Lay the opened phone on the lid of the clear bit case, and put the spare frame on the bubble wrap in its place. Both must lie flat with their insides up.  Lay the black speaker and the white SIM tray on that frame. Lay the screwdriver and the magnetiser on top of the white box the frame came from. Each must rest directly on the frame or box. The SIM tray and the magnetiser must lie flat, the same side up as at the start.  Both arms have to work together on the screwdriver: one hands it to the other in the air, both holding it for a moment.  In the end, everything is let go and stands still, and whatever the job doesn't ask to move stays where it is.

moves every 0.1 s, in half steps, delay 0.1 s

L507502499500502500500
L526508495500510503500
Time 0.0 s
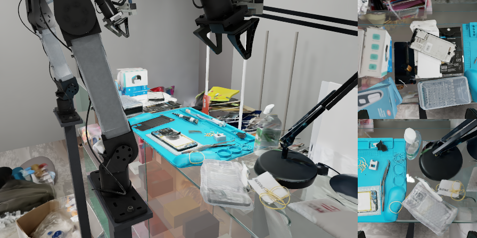C520 R531516400539589524550502414092 L443514552542588522550497413092

L555518489498522504500
L591530477500536506500
L620536460501548507500
L640544435504558507500
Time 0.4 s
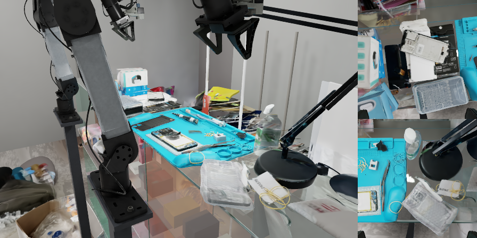C520 R531516400539589524550502414092 L452519549541590514539497408092

L655554410504568507500
L659566379504574507500
L655580350507578507500
L643592317507582507500
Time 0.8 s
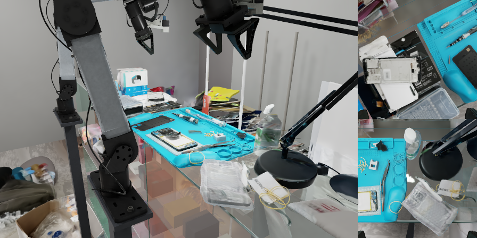C520 R531516400539589524550502414092 L478532532537593499503497400092

L621600294507582507500
L596608279507582507500
L566610274506578506500
L539610277506574503500
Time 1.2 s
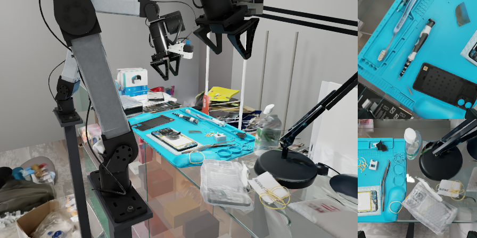C520 R531516400539589524550502414092 L497555491524596485453498412092

L515604290506570503500
L496592310504562502500
L487578341503552500500
L487558379501540499500
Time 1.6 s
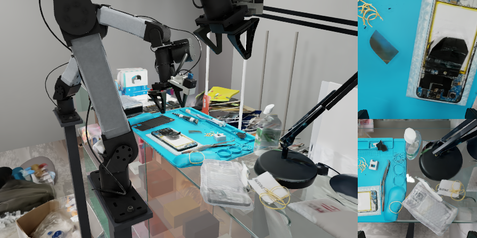C520 R531516400539589524550502414092 L495573458512597481425497434092

L496532424499528496500
L508510459497516494500
L512498480497508494500
L516496488497504494500
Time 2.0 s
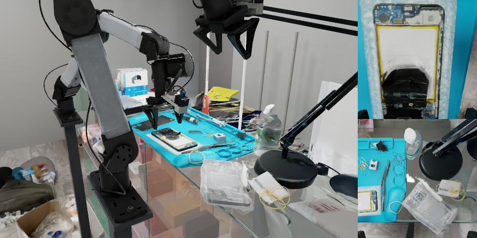C520 R531516400539589524550502414092 L492578449510598481419497442092

L514496489497504494500
L513496490497504494500
L514496492497504494500
L510498493
L507500496
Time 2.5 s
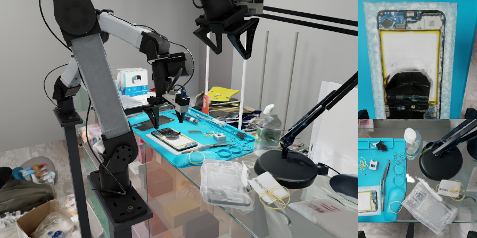C520 R531516400539589524550502414092 L494577448511597480418498443092

L503502497
hold
hold
hold
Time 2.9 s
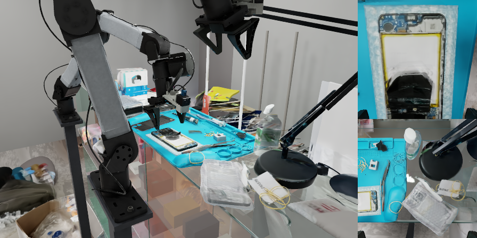C520 R531516400539589524550502414092 L494578448512597480418498443092

hold
L509508492
L519516485
L514528489
L504532496
L499528501
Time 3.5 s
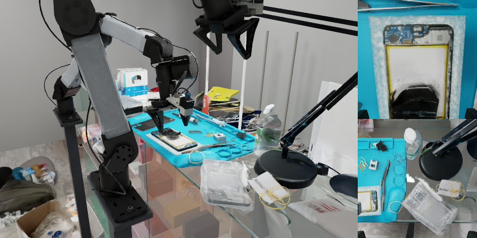C520 R531516400539589524550502414092 L498580446513597479418499443092

L493526504
L487532507503498506500
L483538508503498509500
L481538509504498510500
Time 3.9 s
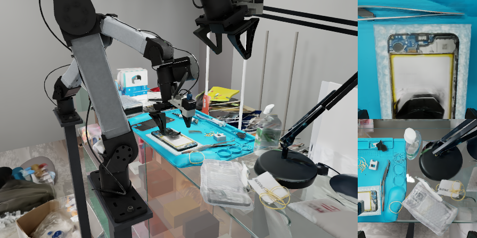C520 R531516400539589524550502414092 L499581445516596478418500443092

L481536509504498510500
L480536508503498509500
L481530507503498509500
L480526508503498509500
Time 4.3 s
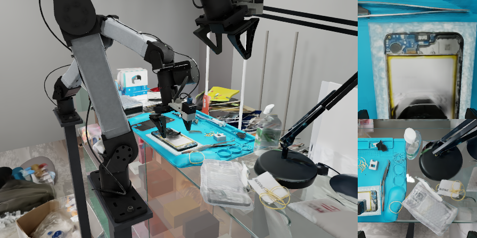C520 R531516400539589524550502414092 L499584445515597479418500443092

L481522509503498509500
L481520509503498509500
L481520507503498509500
L481520507503498509500
L484516507503498506500
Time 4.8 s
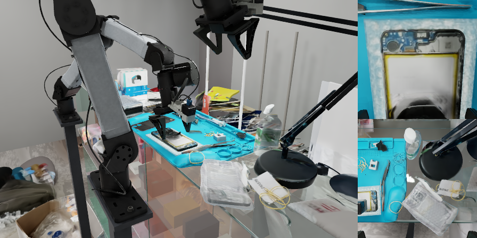C520 R531516400539589524550502414092 L498585446514597479418499443092

L489512505
L494504503
hold
L501496499
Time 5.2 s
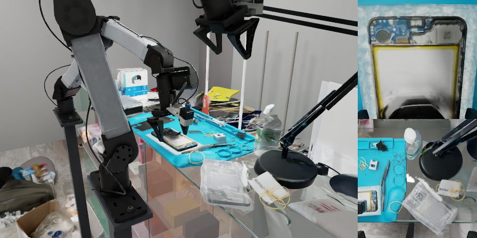C520 R531516400539589524550502414092 L497587447511597480418498443092

L501496499
L501496499
L500496500
L500496500
